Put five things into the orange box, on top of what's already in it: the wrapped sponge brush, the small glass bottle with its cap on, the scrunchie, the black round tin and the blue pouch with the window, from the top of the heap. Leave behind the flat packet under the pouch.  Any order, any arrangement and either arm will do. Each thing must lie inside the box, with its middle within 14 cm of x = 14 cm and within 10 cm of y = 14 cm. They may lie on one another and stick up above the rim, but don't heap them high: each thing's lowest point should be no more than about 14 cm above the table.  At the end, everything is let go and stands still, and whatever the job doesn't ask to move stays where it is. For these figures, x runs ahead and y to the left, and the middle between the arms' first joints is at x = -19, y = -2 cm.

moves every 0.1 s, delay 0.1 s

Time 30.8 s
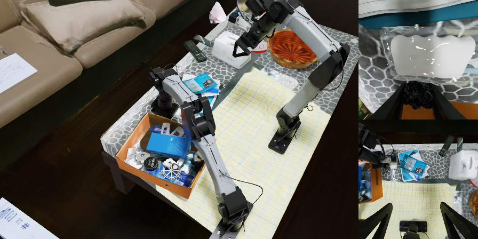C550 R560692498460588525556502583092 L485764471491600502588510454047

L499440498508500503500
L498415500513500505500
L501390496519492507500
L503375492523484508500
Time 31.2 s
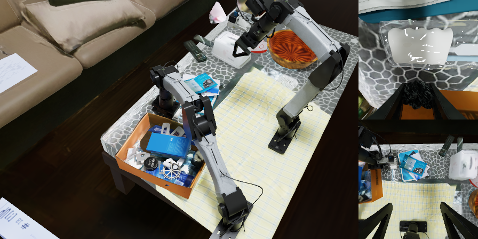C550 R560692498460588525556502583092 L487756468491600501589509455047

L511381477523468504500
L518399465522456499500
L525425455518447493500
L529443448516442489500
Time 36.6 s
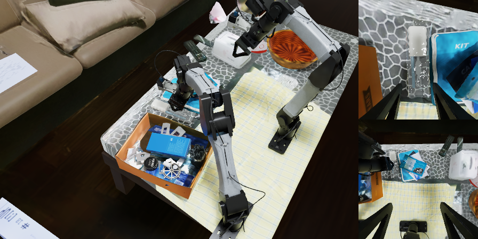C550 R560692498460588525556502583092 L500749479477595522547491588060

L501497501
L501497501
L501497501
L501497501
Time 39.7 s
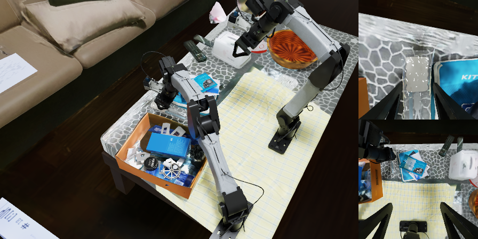C550 R560692498460588525556502583092 L484758489473594523544491589060

L495519500
L496521498
L497520495498501497500
L497513495498501497500
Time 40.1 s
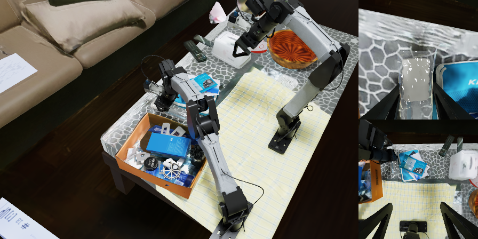C550 R560692498460588525556502583092 L484763490474594523545491589060

L496507497499501498495
L496506498500501498495
L496506498500501498490
L496507497499501498490
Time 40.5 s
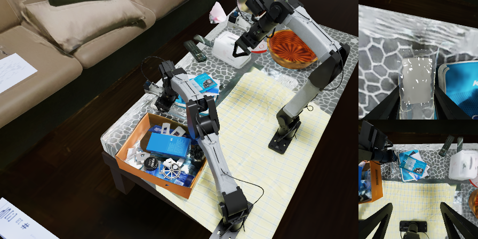C550 R560692498460588525556502583092 L484764489474594523545491589054

L496506497499501498490
L496505497499501498490
L496505497499501498490
L496505497500501498490
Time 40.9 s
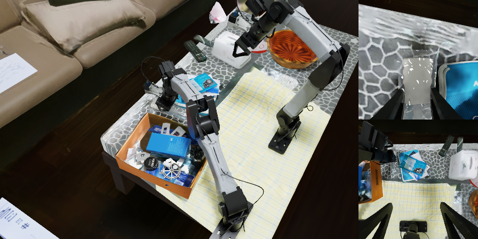C550 R560692498460588525556502583092 L484764489474594523545491589042

L496505498500501498490
L496506497499501498490
L496505496499501498495
L496505497499501498495
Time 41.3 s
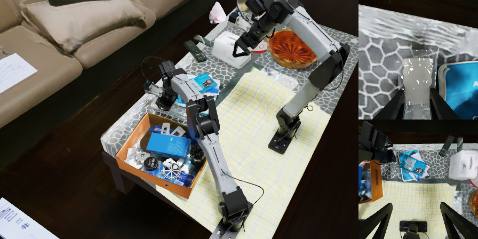C550 R560692498460588525556502583092 L484764490474594523545491589039

L496489496500501498495
L496473496501501499505
L494450491504500500500
L491430490508499502500
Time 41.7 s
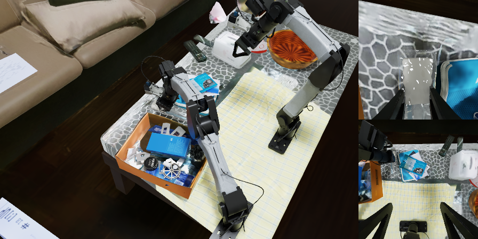C550 R560692498460588525556502583092 L485763488475595520545493589039

L488416470506500501500
L486406454505501500500
L484418437502504497500
L484437427499508495500
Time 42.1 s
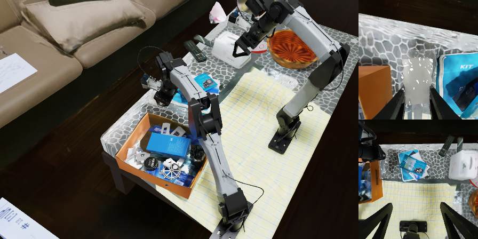C550 R560692498460588525556502583092 L483743477475595520543493590039

L488461420497511493500
L491475418497512492500
L493484418499512492500
L493487420502510493500
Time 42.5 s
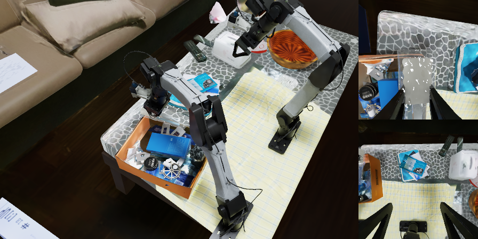C550 R560692498460588525556502583092 L478733450483598513547496588039

L493493423504506494500
L494499425505502496500
L496505437505498498500
L497509446505495499500
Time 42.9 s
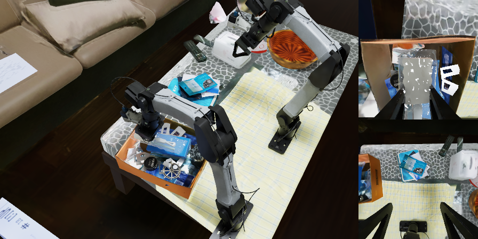C550 R560692498460588525556502583092 L474735422489599512545494589040

L500514468505496499500
L502518482505498499500
L503516495504500500500
L504511499504501500500
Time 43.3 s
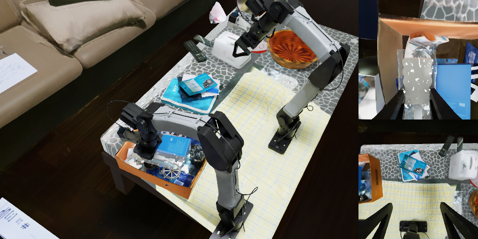C550 R560692498460588525556502583092 L473744411489599512540494592040

L502505501504501500500
L502504502504501500500
L501500503504501500500
L503499501503501499500
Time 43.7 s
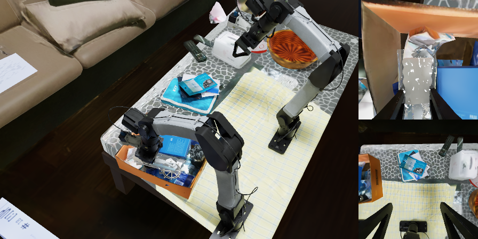C550 R560692498460588525556502583092 L473748411488598513540493592040

L503499500503501499514
L503499500503501499514
L503497500503501499509
L501495501503501499500
